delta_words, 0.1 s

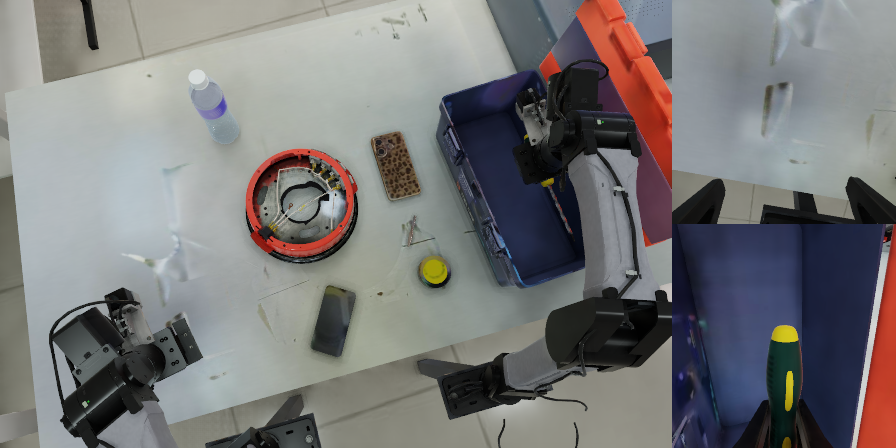R 363 770 310, 21 95 22, 92 -27 27, 19. L -285 787 -8, -10 97 22, 89 -1 45, 89. Camera 949, 0 97 25, 100 0 0

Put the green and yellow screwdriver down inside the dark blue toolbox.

R right 29 down 12 away 19 tipaway 3 ccw 3 close 19 L right 0 open 1
